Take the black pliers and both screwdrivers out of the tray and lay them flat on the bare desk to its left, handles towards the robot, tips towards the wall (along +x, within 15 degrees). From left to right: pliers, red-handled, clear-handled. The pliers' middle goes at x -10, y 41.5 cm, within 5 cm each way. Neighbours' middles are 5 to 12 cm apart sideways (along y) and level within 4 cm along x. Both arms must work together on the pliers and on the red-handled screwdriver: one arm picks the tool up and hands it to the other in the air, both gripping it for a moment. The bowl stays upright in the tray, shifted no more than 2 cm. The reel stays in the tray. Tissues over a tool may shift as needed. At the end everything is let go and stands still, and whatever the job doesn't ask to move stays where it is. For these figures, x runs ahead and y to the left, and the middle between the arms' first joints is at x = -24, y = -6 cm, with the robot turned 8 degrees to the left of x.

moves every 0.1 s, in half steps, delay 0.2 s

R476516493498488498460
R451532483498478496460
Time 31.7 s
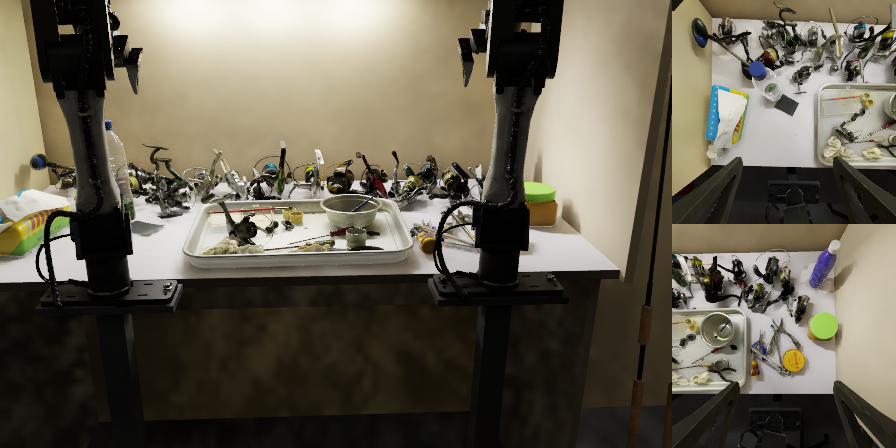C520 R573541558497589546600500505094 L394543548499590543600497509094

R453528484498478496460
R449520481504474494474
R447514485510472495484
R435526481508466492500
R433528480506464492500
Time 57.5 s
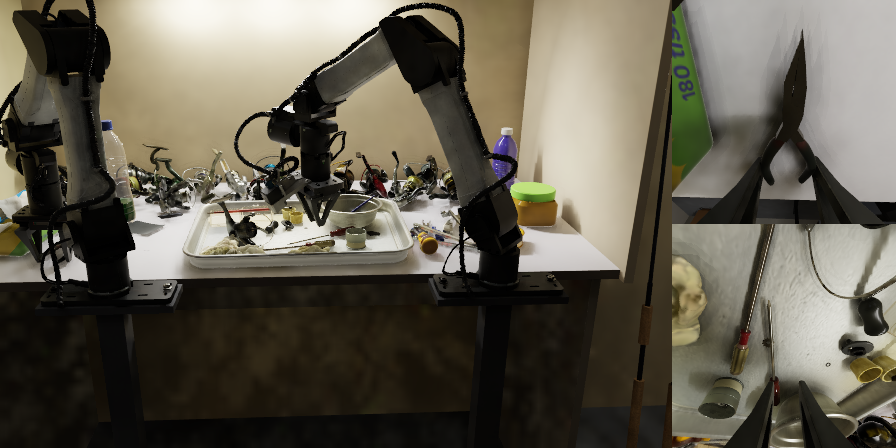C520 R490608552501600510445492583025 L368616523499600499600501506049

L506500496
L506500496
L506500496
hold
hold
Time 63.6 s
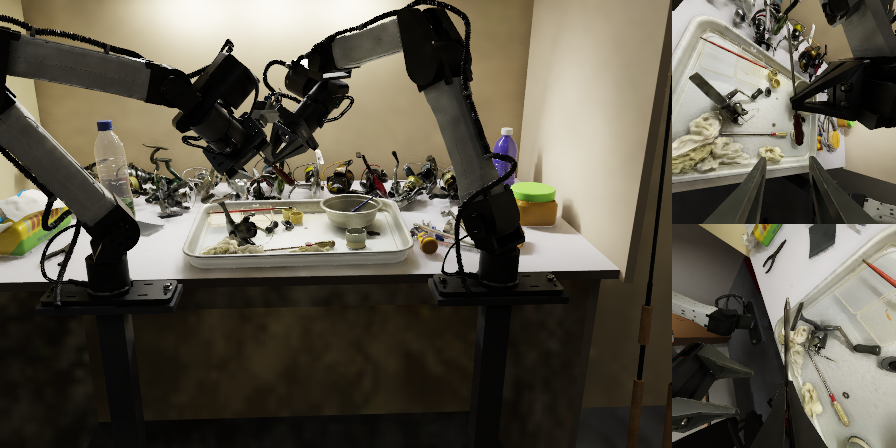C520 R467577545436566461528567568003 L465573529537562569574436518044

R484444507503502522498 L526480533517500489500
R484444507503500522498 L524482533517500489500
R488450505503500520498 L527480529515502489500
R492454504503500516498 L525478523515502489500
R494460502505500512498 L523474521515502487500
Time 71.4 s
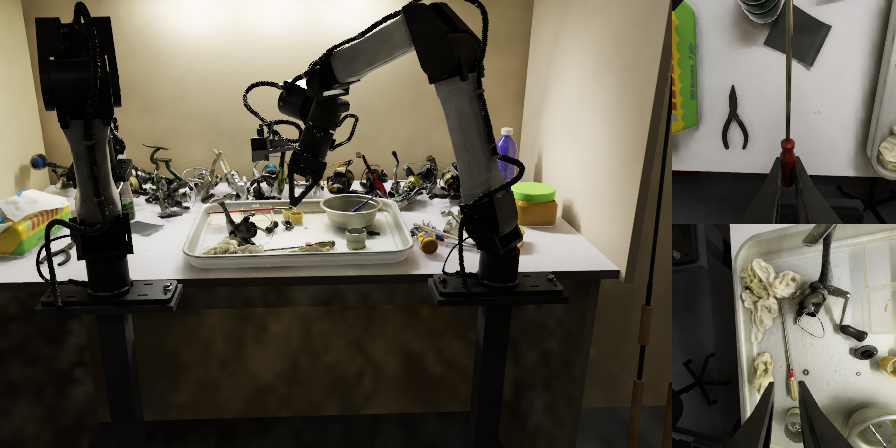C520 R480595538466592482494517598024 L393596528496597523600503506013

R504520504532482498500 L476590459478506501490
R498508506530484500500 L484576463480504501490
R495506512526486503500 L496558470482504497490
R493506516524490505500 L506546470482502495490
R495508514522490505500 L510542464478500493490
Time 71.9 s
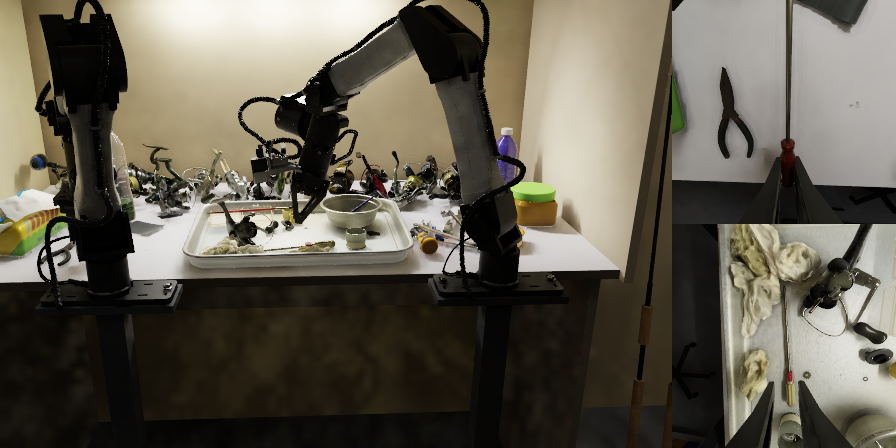C520 R482602536471595489487508599024 L388608524494599514600505501013

R493506512520490505500 L514542459476500491490
R489500511518492505500 L516538459478500491490
R489498511516492505500 L516534459480498491490
R491500512514492505500 L516532459480498491490
R494504508512492503500 L516532457478498491490
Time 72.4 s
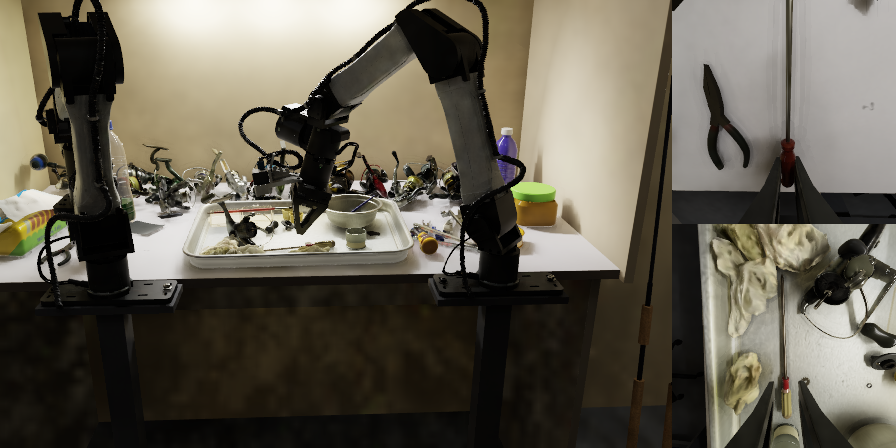C520 R482607537471596494484502599024 L387612524496600509600504499013

R496506508512494501500 L518532455478498491490
R496504508512494501500 L516528457480498491490
R496502506510494501500 L516524459482498493490
R498500506508494498500 L514522461484498493490
R498498504508494498500 L514520461484498495490
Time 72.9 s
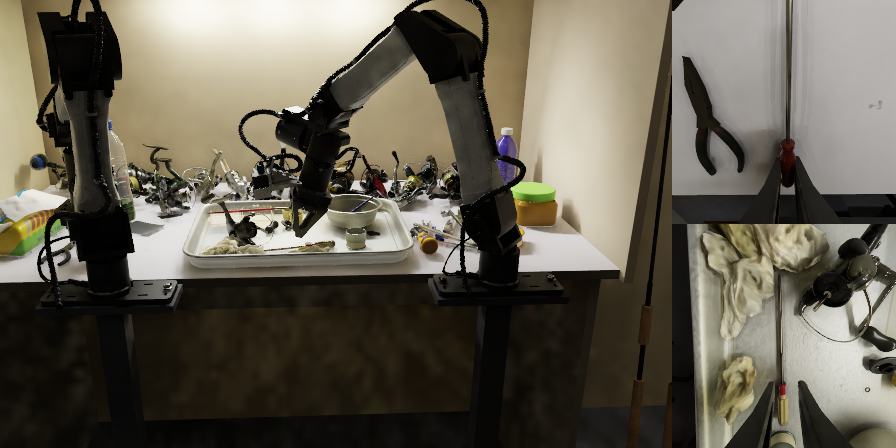C520 R481609537470595496483499598024 L388614523498600505600502499013

R498496504508494498500 L514520461484498495490
R498498504508494498500 L516520461484498493490
R498496504506496500500 L514516465486498495490
R498496504 L509510474490498495490
R498496504 L507504482494498498490
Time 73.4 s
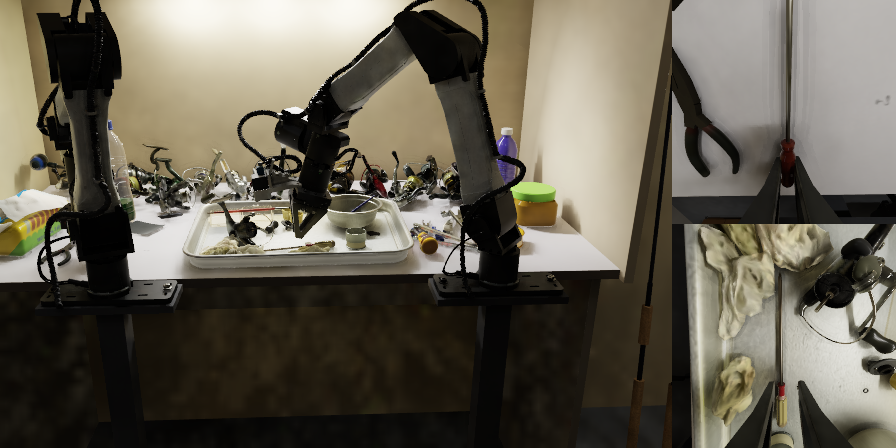C520 R481609538471596497481497598024 L388615521499600502600501499013

L507504482494498498490
L507504482494498498490
L507504482494498498490
L507504484494498498490
L507504484494498498490
L507504484494498498490
R498512496496500498500 L502500492496500498490
R496528492492502494500 L500494500500500500490
R499540490491502489500 L500494500
R503550488489502487500 L500496500
R502538492491502489500 L500496500500500500522
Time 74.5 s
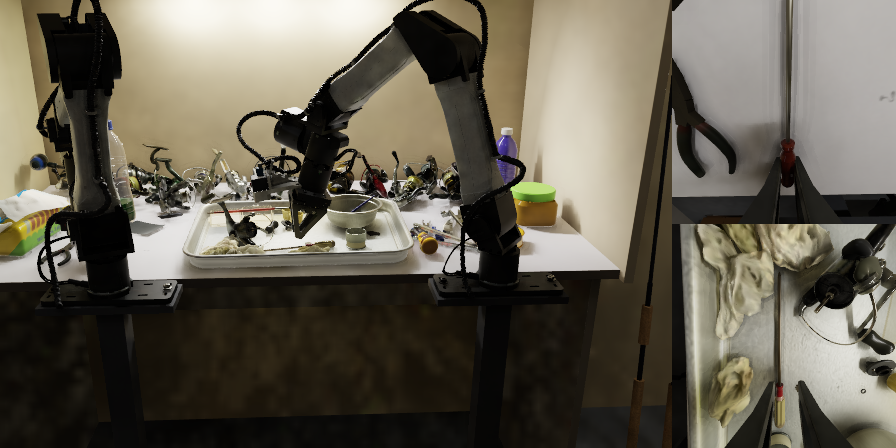C520 R481610538472596498480496598024 L388616521499600502600501499013

R500524498494502494500 L500496500500500500522
R498512500 L500494500500500500517
R496510500 L500494502
R496510500 L500466504
R496510500 L498438506
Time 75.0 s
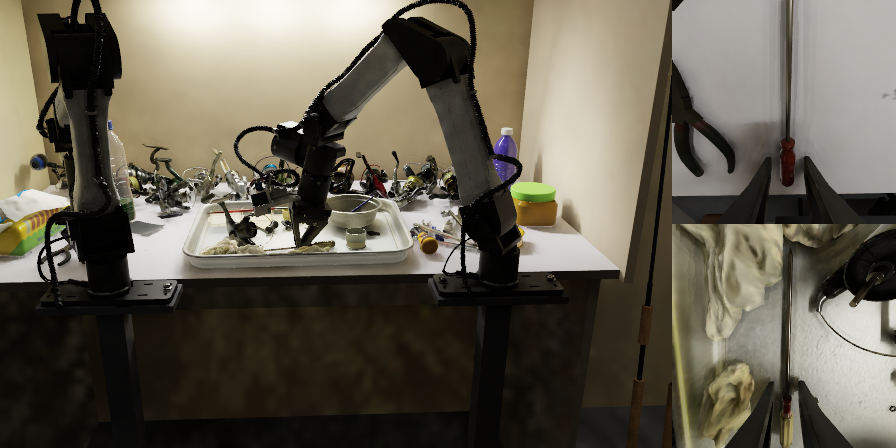C520 R482615536476597495479500598024 L389616520500600501600500499033

R496510500 L493410514506502500500
R496510500 L487394519510502503500
R496506502 L489402511508502498500
R498506500 L486408507510506497500
R502506498 L480410507516508495500
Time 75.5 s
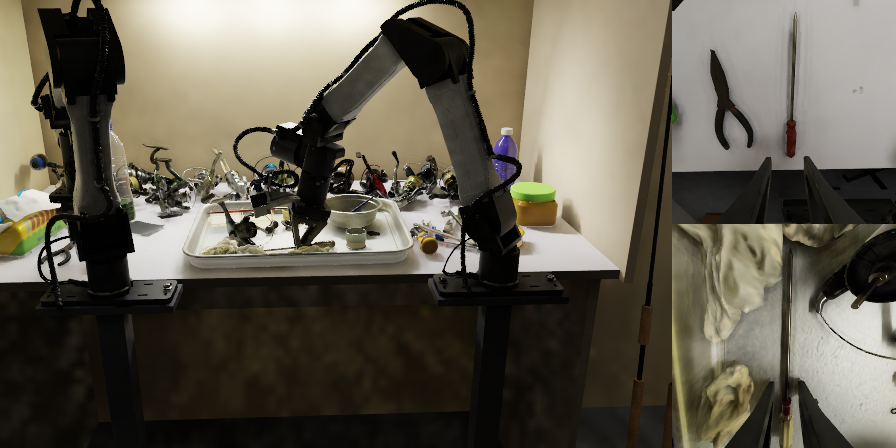C520 R482616536476597494479501598024 L387604522498600503600502500033

R504506496 L477412513520510495500
R504506496498502498476 L475412523528514493500
R504506496498502498476 L472412533532518494500
R504506496498500498492 L474424533532518494500
R506500496 L490446530526518493500
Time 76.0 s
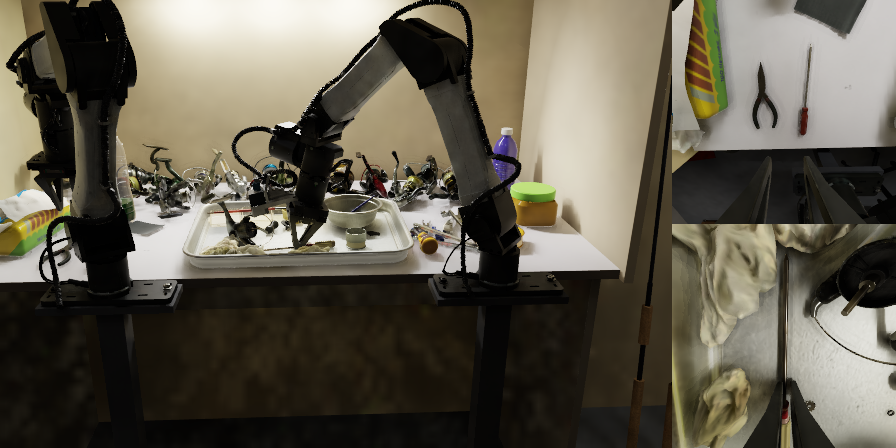C520 R481616537476597495480500598006 L380589522498599510600502500033

R504496496498500500500 L505470524518516493500
R514478501502502504500 L513484523512512493500
R524460503506504508498 L509484522512508497500
R528432503509506514498 L505484522512506497500
R526402503515506523498 L503484522512506499500
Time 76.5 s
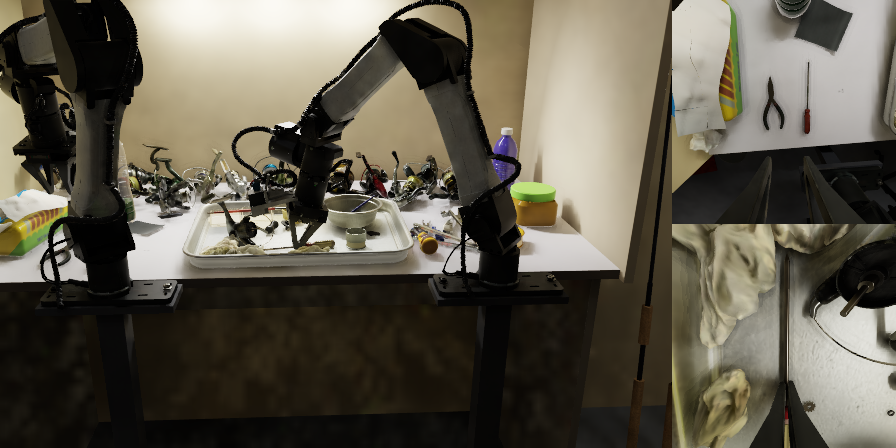C520 R481616537476597495480500598004 L377583523501598518600500495033

R515382513521506529498 L501484520510504499500
R511372519522506531498 L499488516508504500500
R515380515523506529498 L499494510
R519392511519506525498 L500500504
R522418509515506519498
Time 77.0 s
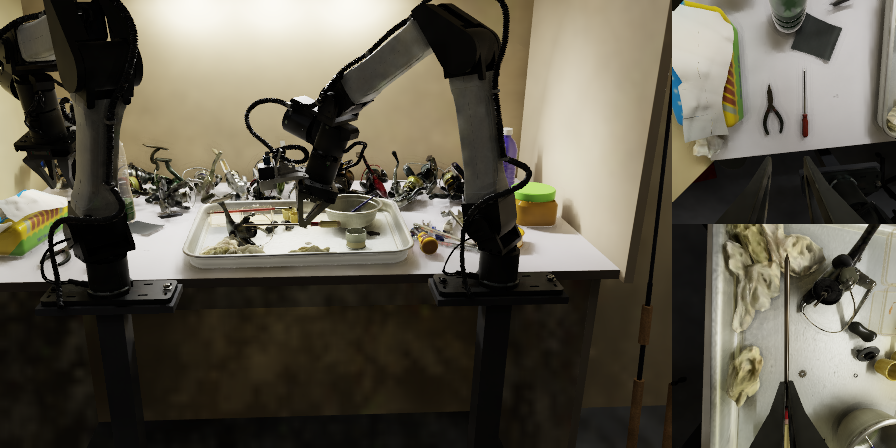C520 R483602536465594502482491598004 L377581525502597522600499493033

R520428509513506517498
R522436507511504515498
R522436507511504515498
R520436507511504517498
R518440507511504515498
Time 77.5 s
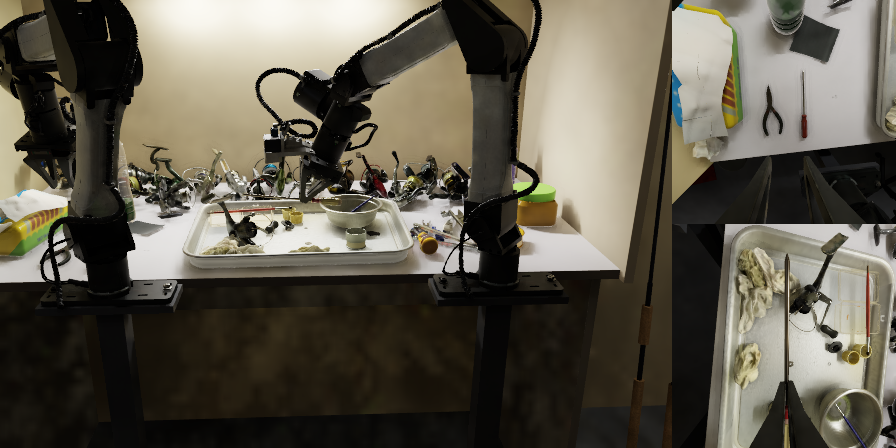C520 R484591537457590509484483597003 L377581526503597523600499493033

R518446505511504515498
R518450505509504513498
R518450505509504513498
R516450507509504513498
R516450507509504513498
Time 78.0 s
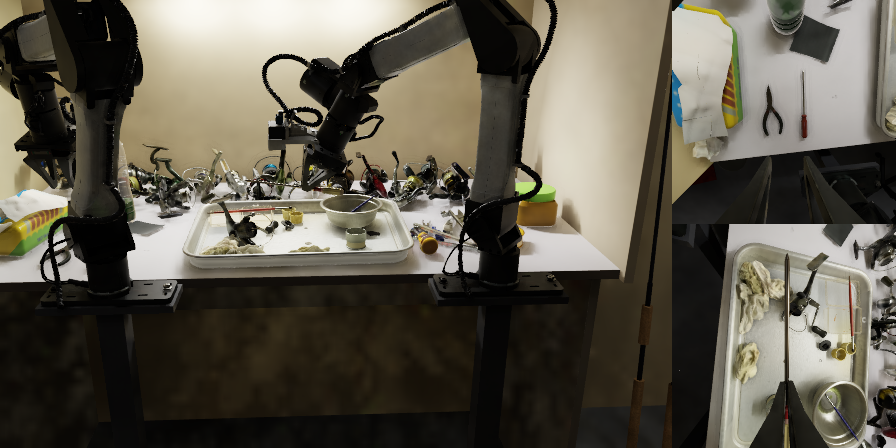C520 R485586537453587512486479597003 L377581526503597523600499493033

R514456507509504513498
R514460507509504511498
R514464507507504510498
R514464507507504510498
R514466507507504510498
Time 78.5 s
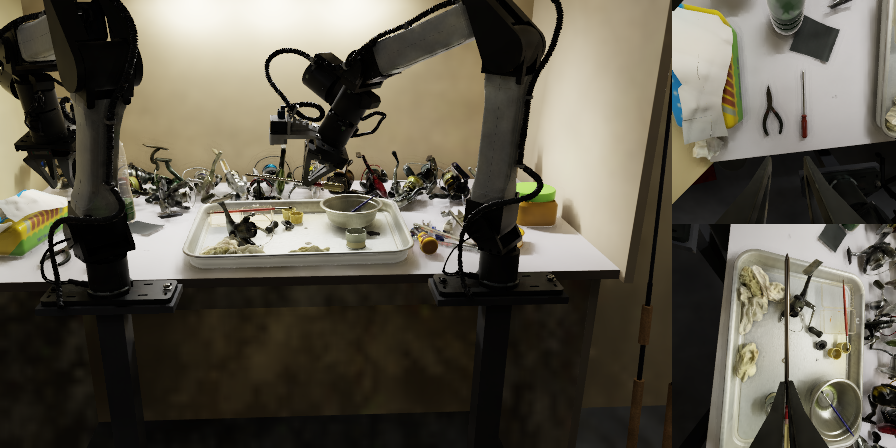C520 R485584537452587513486478596003 L377581526503597523600499493033

R514466507507504510498
R510466507508502508498
R502476504506500506498
R500490502
hold
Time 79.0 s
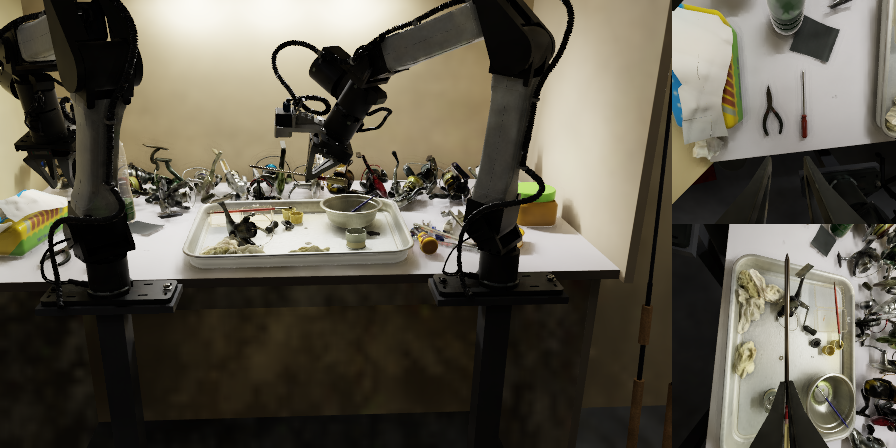C520 R487580538449585516489475596003 L377581526503597523600499493033

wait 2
R474490509494514506498
R449484517486528509498
R425476522481540513498
R408474527477546515498
R403480519475550515498
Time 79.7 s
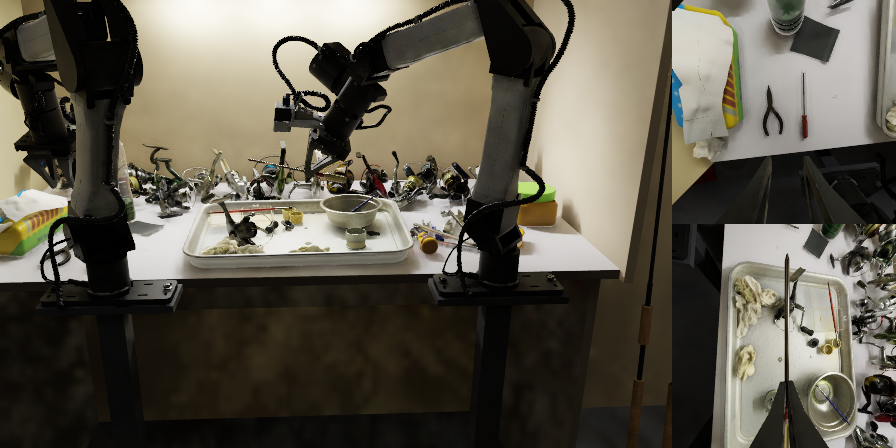C520 R485578539448584517496478597003 L377581526503597523600499493033

R405484519473552515498
R405488517473554517498
R405490515473554517498
R403494513473554519498
R399494511473554519498
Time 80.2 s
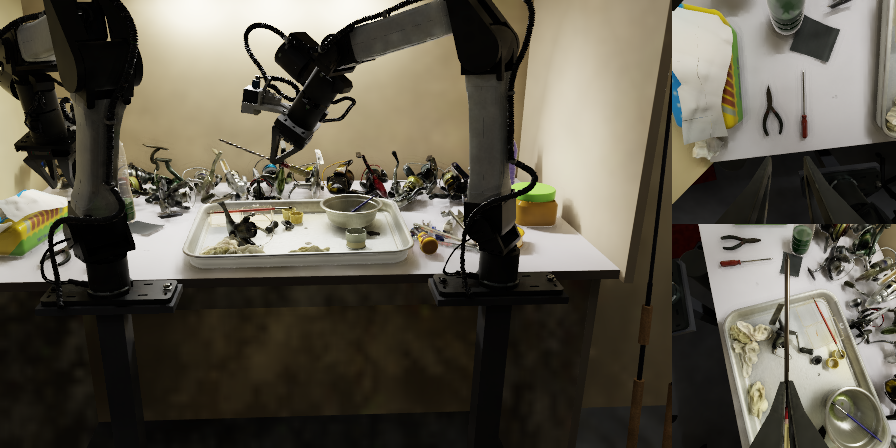C520 R469575542446582519525494597003 L377581526503597523600499493033

R399498509473554519498
R400502507473554521498
R400510503473554521498
R400514501473552521498
R396518499473552521498
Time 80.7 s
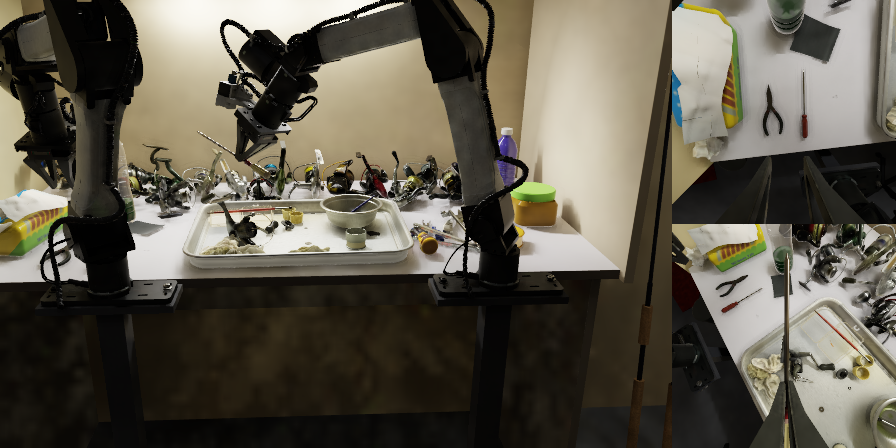C520 R453574542444580521552514584003 L377581526503597523600499493033

R396520497473552521498
R396526491473552523498
R401534487473552521498
R403542483473552521498
R401546483473554521498
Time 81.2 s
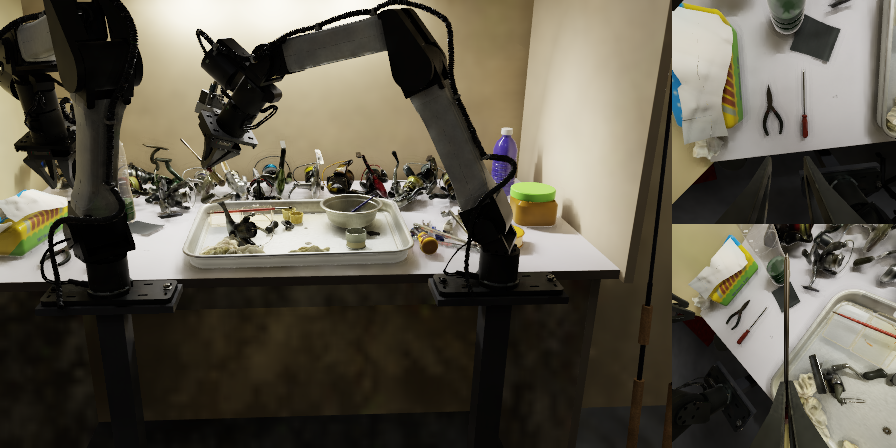C520 R437577540443579523571533562003 L377581526503597523600499493033

R403550479471554523498
R405552477471554523498
R411556471471552523498
R413558469473552523498
R425572470475548517498
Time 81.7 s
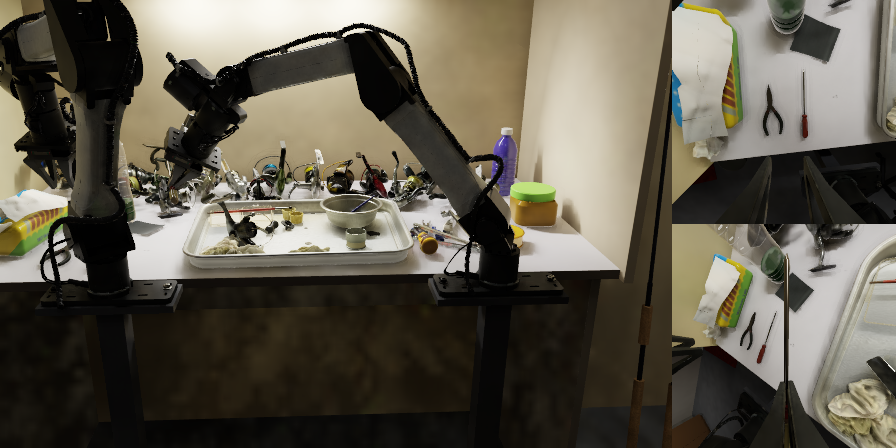C520 R422585535443578524581550531003 L377581526503597523600499493033

R433582473479542513498
R447584477484536509498
R467592486490526501498
R478598493494518496498
R484596495498512494498
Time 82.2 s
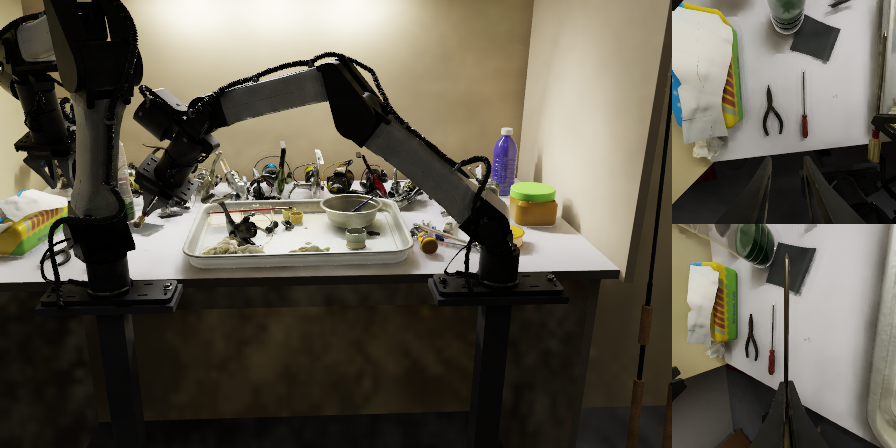C520 R412598529444579525582557503003 L377581526503597523600499493033

R486586497502508492498
R488574497504506494498
R486552497504504496498
R484534495506504500498
R482526497506504500498
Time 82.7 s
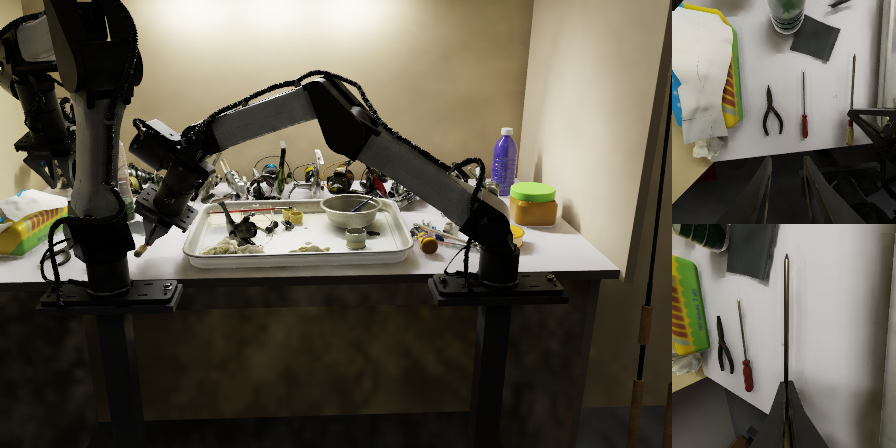C520 R412611528450583524585552496003 L377581526503597523600499493033

R484526495506504500498
R484526495506502500498
R488530495506502498498
R490528493504502498514
R492518496504502500507
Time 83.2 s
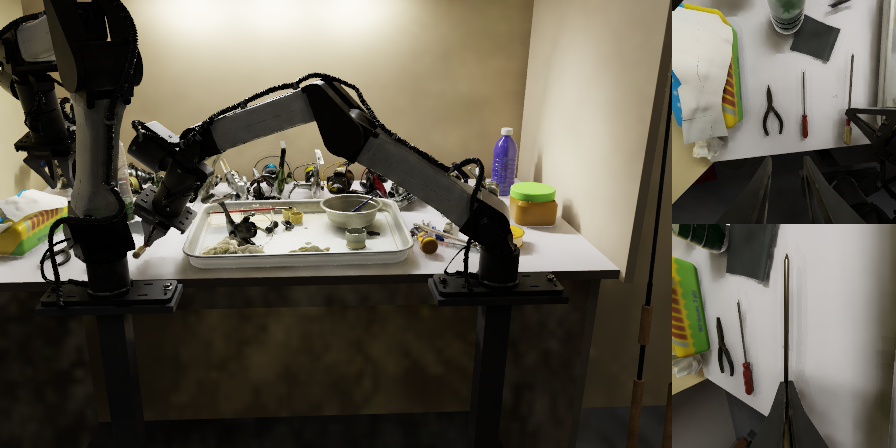C520 R411612529450583525585553496003 L377581526503597523600499493033

R494502500
R496494504
R498496504
hold
hold
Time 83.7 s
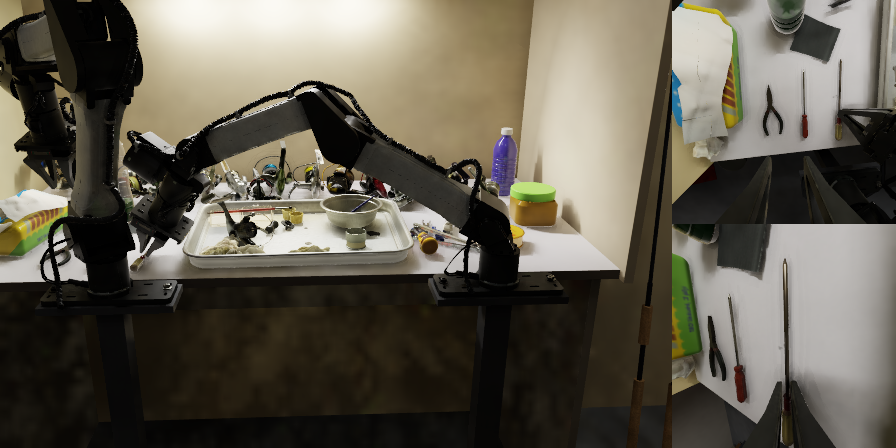C520 R410615528450582528585552496009 L377581526503597523600499493033

R514476495
R527454487
R529414485500500506531
R523368485501500514531
R513336489505498522516
R507324490505498526500
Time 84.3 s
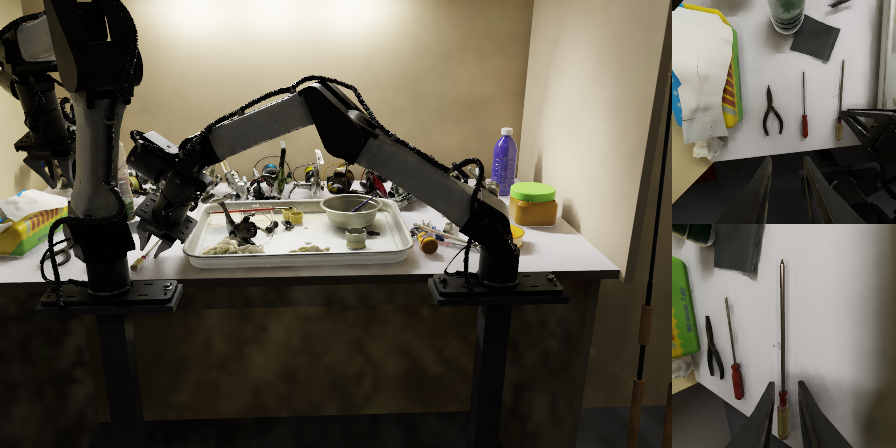C520 R412613527451583528585552495032 L377581526503597523600499493033

R509368490503498518500
R511420491501498510500
R513462491
R513478491
R513478491
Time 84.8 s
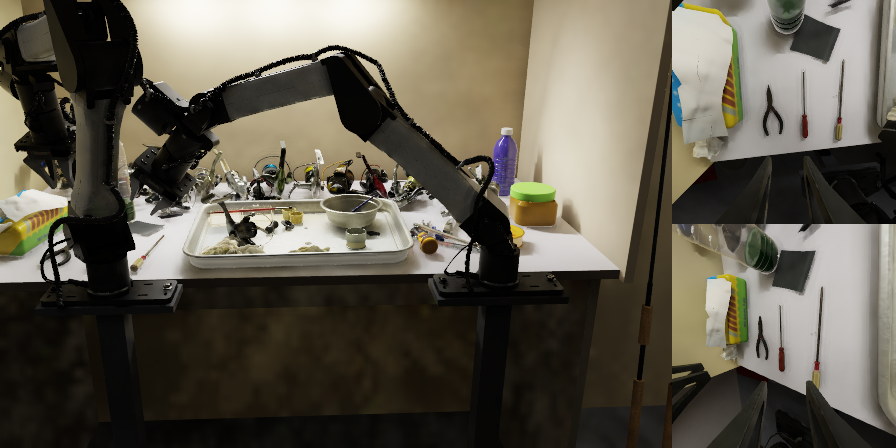C520 R411592527441575530578562497040 L377581526503597523600499493033

R513478491
R513478491
R510478493
R508480494
R506488498
R504502498
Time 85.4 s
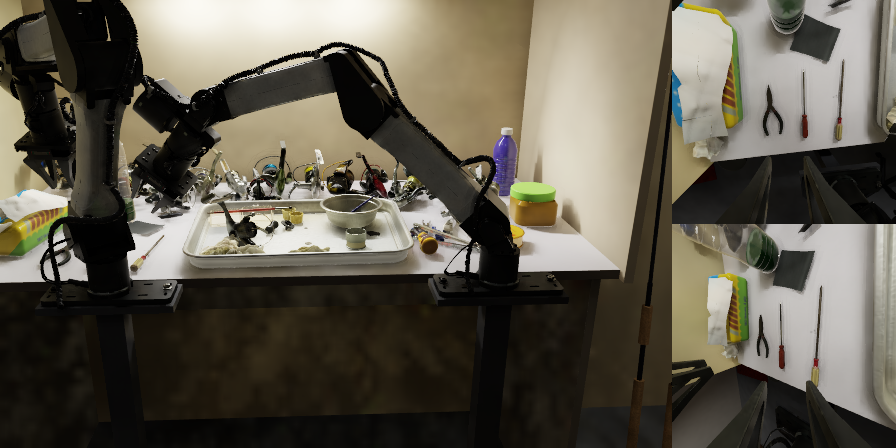C520 R412590526441575529578563497040 L377581526503597523600499493033

R502512498
R502512500
R500510500
R500510500
R500510500
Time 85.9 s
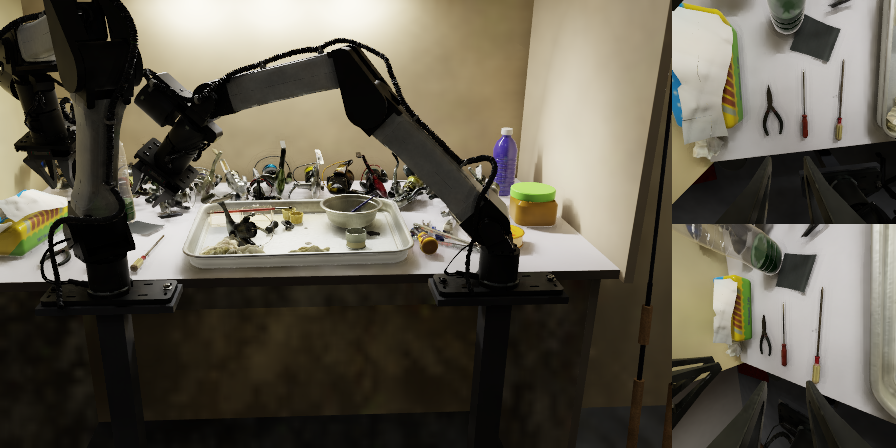C520 R413588526441575529578563497040 L377581526503597523600499493033

R500508500
R498506500
R498504500
R498504500
R498504500
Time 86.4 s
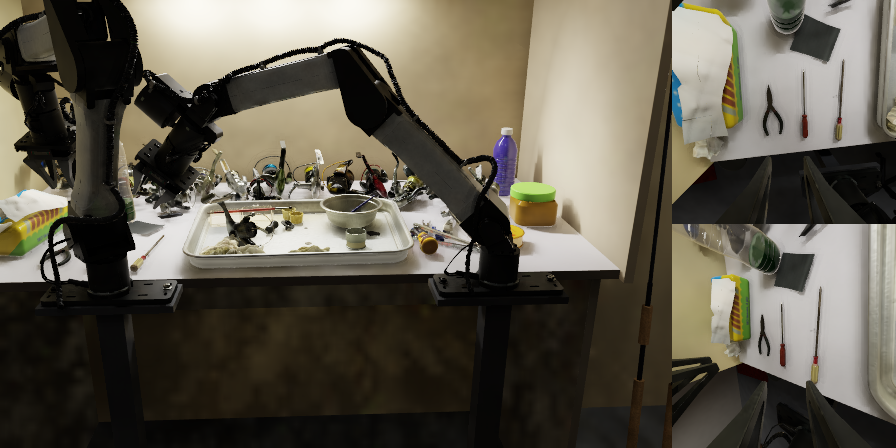C520 R413588526441575529578562497040 L377581526503597523600499493033

R498504500
R498504500
R498504500
R498504500
R498504500
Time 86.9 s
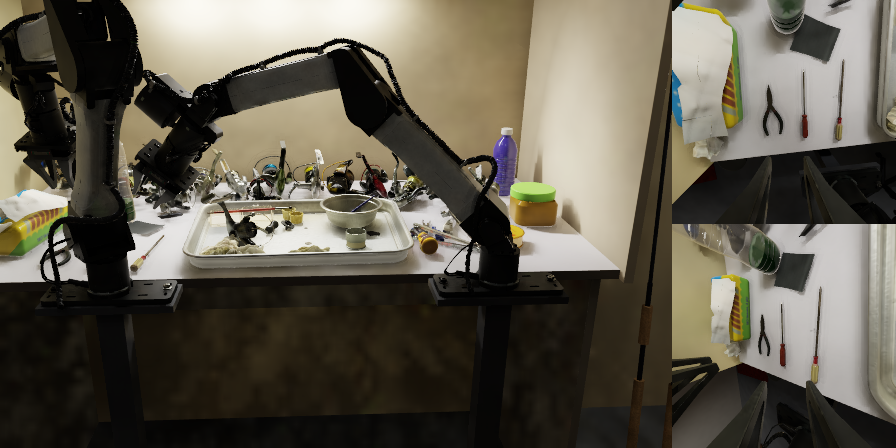C520 R413588526441575529578562497040 L377581526503597523600499493033

R498504500
R498504500
hold
R498504500
hold
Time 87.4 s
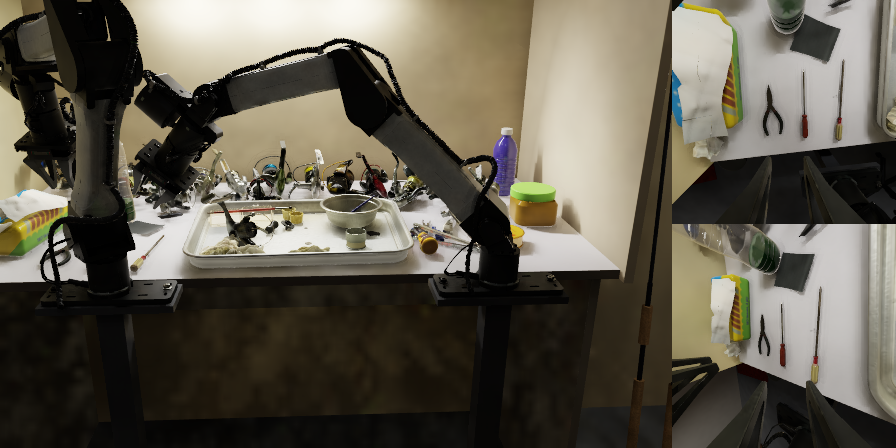C520 R413588526441575529578562497040 L377581526503597523600499493033

done
